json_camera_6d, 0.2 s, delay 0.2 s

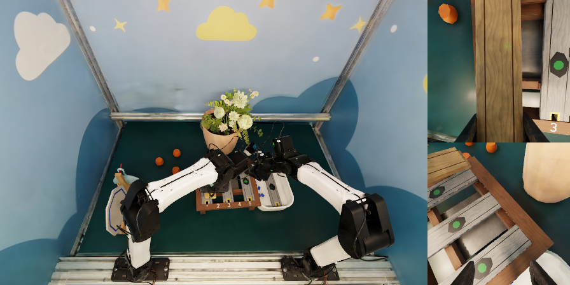R 156 106 874, -62 16 77, 53 -64 56, 60. L -16 172 806, -21 38 90, 98 7 19, 43. Camera 890, 2 -64 -77
{"right": {"position": [0.156, 0.106, 0.874], "rotation": [-0.581, -0.754, -0.307, 0.532, -0.637, 0.558], "gripper": 0.060}, "left": {"position": [-0.016, 0.172, 0.806], "rotation": [-0.006, -0.924, 0.383, 0.978, 0.075, 0.195], "gripper": 0.043}}

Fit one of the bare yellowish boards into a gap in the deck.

{"right": {"position": [0.156, 0.106, 0.874], "rotation": [-0.580, -0.754, -0.309, 0.532, -0.638, 0.557], "gripper": 0.061}, "left": {"position": [0.004, 0.180, 0.825], "rotation": [-0.003, -0.918, 0.398, 0.985, 0.067, 0.161], "gripper": 0.000}}
